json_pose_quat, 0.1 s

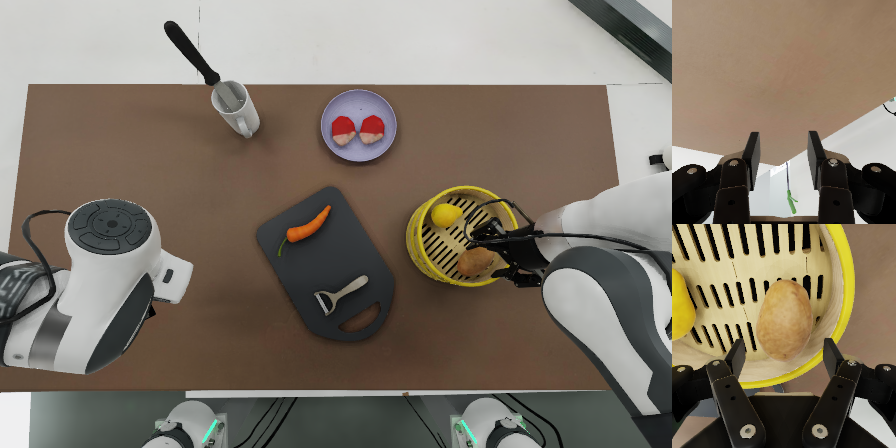R 454 -300 136, -17 19 -97, -77 -63 1, 72. L 394 403 165, -30 49 -82, -86 -51 1, 38. Camera 459 6 746, 12 0 -99, -1 -100 0
{"right": {"position": [0.454, -0.300, 0.136], "rotation": [0.051, -0.896, 0.426, 0.119], "gripper": 0.072}, "left": {"position": [0.394, 0.403, 0.165], "rotation": [0.145, -0.829, 0.472, 0.263], "gripper": 0.038}}

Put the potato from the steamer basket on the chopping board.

{"right": {"position": [0.456, -0.298, 0.102], "rotation": [0.056, -0.896, 0.426, 0.117]}}
